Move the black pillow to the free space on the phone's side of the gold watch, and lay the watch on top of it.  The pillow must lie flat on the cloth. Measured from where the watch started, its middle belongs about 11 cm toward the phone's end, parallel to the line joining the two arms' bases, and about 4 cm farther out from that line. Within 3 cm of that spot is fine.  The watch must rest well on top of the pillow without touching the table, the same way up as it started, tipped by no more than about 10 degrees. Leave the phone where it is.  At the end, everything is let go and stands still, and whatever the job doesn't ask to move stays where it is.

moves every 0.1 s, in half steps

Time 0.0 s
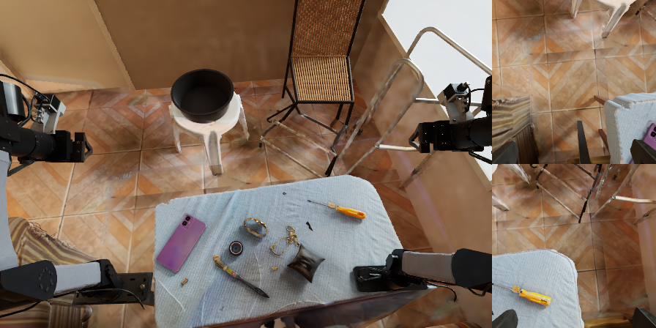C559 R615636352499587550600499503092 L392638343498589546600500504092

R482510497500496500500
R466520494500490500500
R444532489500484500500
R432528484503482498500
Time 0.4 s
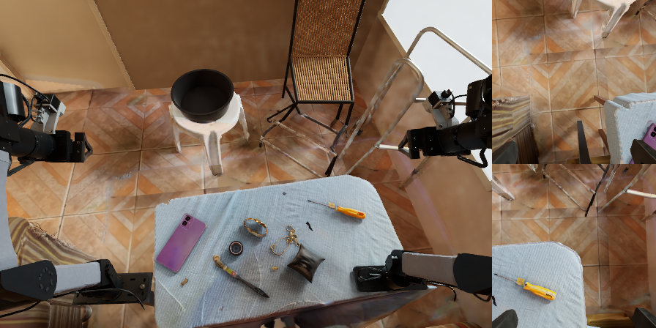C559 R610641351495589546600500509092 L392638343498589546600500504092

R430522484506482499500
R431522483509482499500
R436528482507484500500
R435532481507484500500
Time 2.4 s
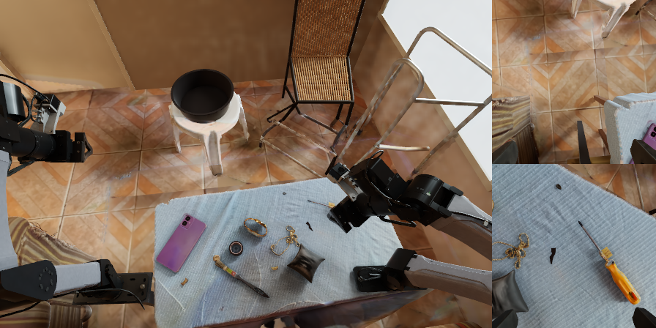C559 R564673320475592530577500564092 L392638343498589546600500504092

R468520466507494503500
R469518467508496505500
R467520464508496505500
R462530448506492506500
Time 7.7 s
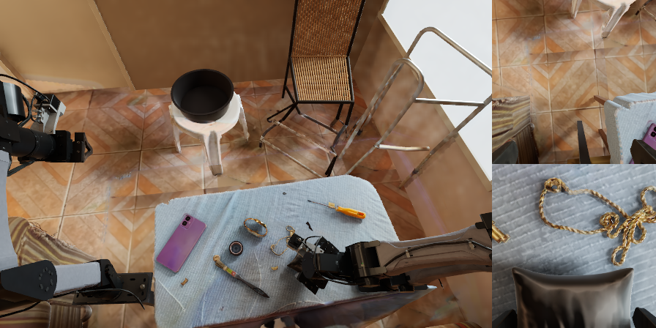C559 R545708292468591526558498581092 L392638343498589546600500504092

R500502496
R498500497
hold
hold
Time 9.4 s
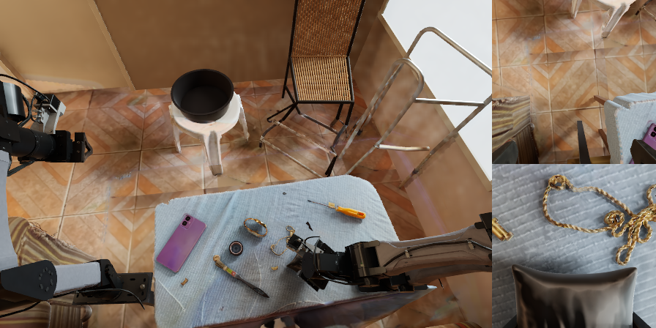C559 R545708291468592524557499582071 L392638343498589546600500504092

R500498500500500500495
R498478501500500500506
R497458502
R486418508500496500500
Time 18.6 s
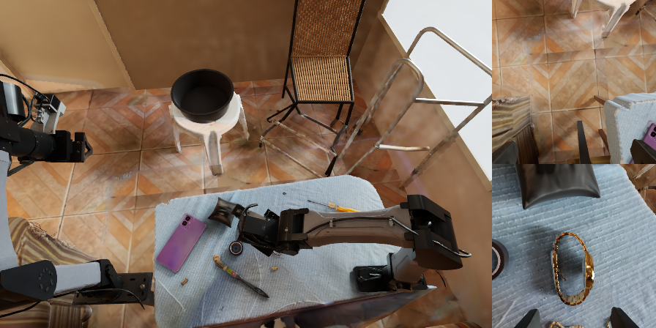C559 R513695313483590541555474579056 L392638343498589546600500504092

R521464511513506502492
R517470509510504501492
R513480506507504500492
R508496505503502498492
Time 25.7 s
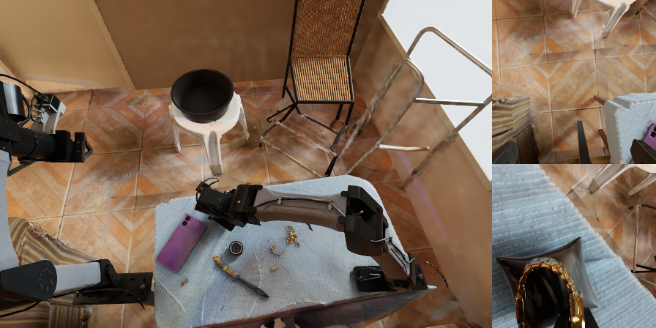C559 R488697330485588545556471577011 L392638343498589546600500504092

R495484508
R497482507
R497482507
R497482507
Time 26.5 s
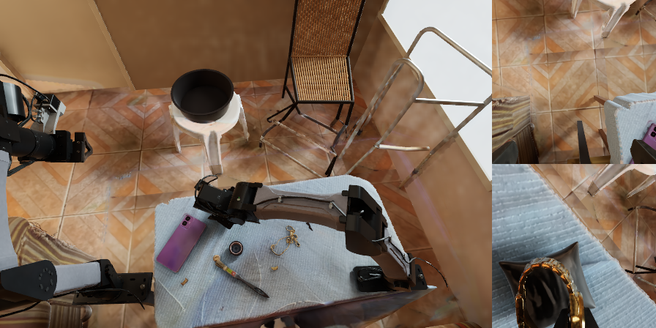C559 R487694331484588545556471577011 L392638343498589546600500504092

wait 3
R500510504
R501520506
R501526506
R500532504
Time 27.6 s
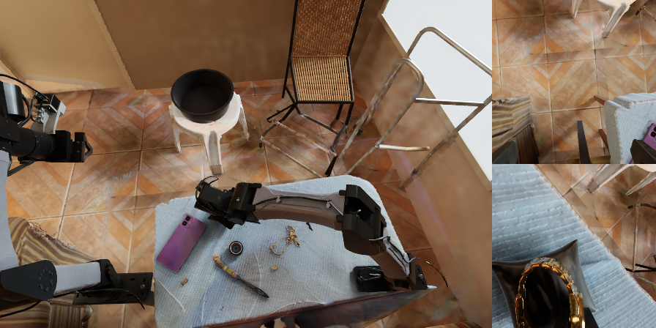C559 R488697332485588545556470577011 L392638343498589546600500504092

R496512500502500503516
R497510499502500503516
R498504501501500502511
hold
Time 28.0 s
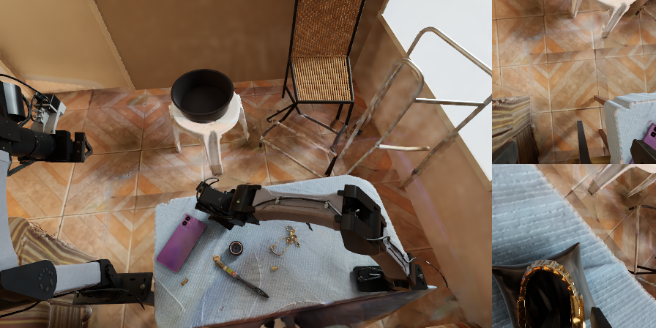C559 R487699332484588545557471577026 L392638343498589546600500504092

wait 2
R505486492
R508472486
R510458478
R517442474
R522414463
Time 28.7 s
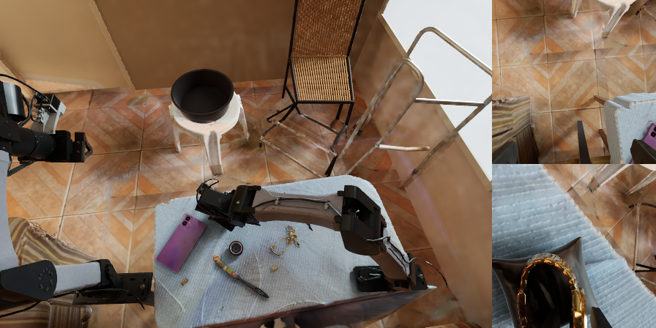C559 R488699330486589544555470578026 L392638343498589546600500504092

R524388458
R533360462502502508500
R545348466502504508500
R552364474503504505533
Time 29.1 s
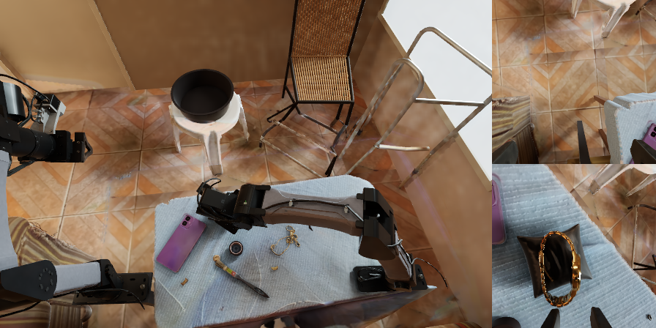C559 R490687326484588544555471578026 L392638343498589546600500504092

R551386479504504502533
R542426484502504499518
R530450487
R521462492
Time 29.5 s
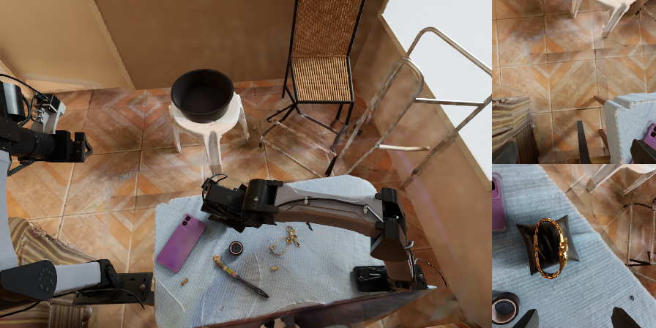C559 R495678324485588544555470578059 L392638343498589546600500504092

R515462494
R512462493
R510462494502504503500
R509464495503502505500
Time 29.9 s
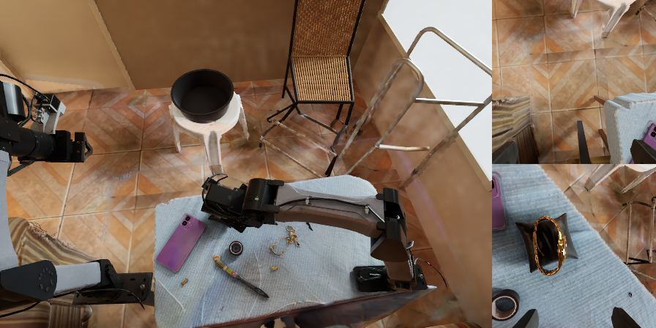C559 R495676323485588545556470578059 L392638343498589546600500504092

R507470496
R506482499
R503496501
R500508500
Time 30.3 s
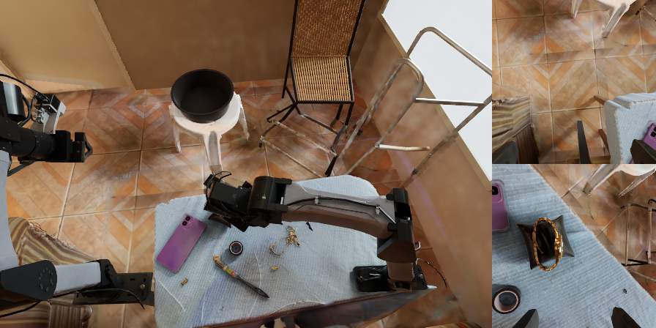C559 R497672323483587546557471577059 L392638343498589546600500504092

R500510500
R500510500
R500510500
R500510500
R500510500
R500510500
R500510500
R500508500
R497506499
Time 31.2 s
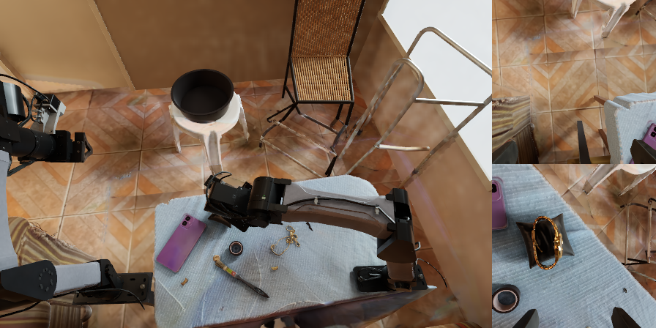C559 R497672323484588546557470577059 L392638343498589546600500504092

R496504500
R496504500
R496504500
R497504499
R497504499
R497504499
R497504499
R497504499
R497504499
R498504501
R498504501
R498504501
hold
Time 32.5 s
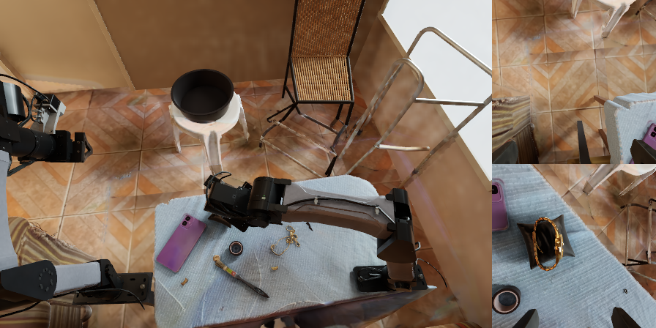C559 R497672323483587546557470577059 L392638343498589546600500504092

hold
hold
hold
hold
hold
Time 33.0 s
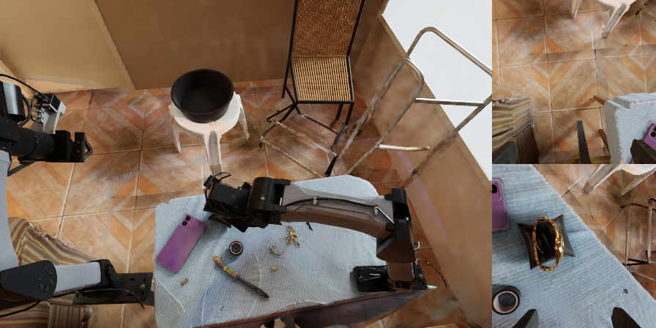C559 R497673323484587546557470577059 L392638343498589546600500504092

hold
hold
hold
hold
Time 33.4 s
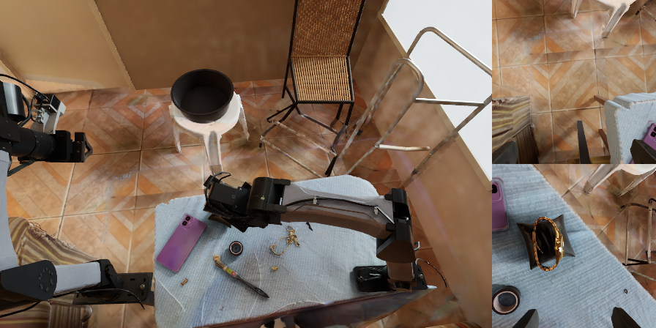C559 R497673323484587546557470577059 L392638343498589546600500504092

done
